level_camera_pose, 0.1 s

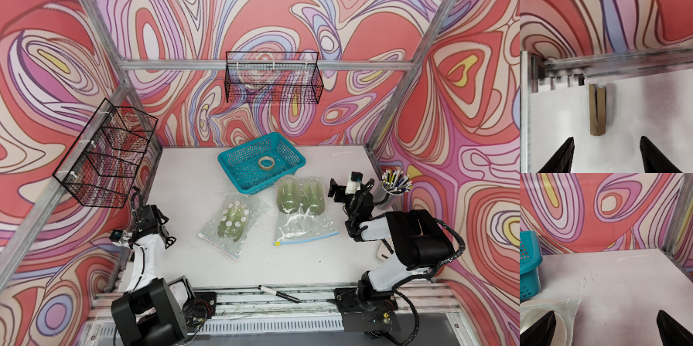R 354 735 556, 3 16 99, 100 4 -3, 90. L -408 790 287, -59 81 6, 9 -1 100, 59. Camera 862, 1 77 63, 100 -1 0
R589684389503516599600504497090 L398697322441581506509499600059

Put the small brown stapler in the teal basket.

L398698320441580503508502600060
